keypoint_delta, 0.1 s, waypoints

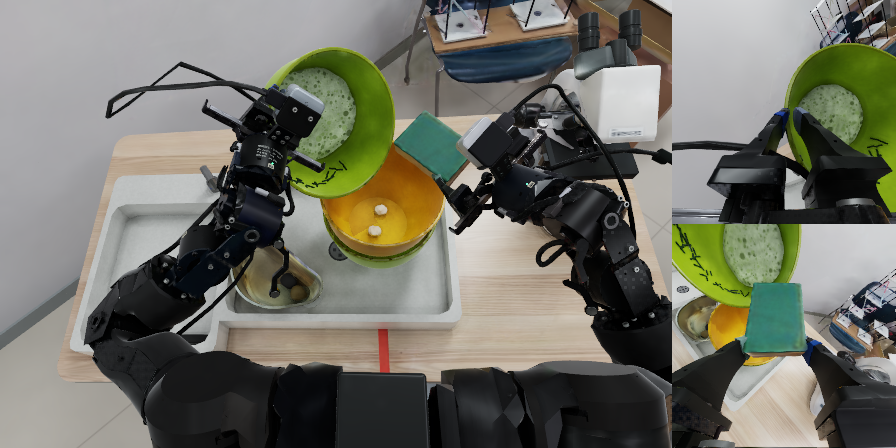R 114 526 340, -52 49 70, 70 -23 68, 55. L -119 441 408, 8 12 99, 74 66 -14, 6. Camera 864, -8 90 43, 100 9 0

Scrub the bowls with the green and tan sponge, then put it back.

R467470507524492521463510467 L500499500494496502502504500
